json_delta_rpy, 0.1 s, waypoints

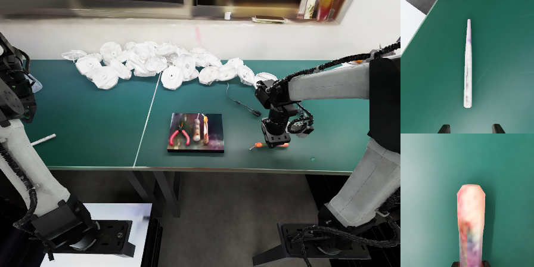R 296 -240 18, 2 -15 -99, -100 -4 -2, 15. L 327 593 119, -20 28 -94, 81 59 0, 32. Camera -88 3 547, 63 2 -78, 2 -100 -1

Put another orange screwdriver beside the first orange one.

{"right": {"position": {"x": -3.1, "y": -1.0, "z": 0.5}, "rotation": {"roll": -0.7, "pitch": 0.5, "yaw": -0.4}, "grip": 0.00}, "left": {"position": {"x": -0.8, "y": -0.5, "z": -0.3}, "rotation": {"roll": -0.3, "pitch": -0.2, "yaw": -0.3}, "grip": 0.33}}
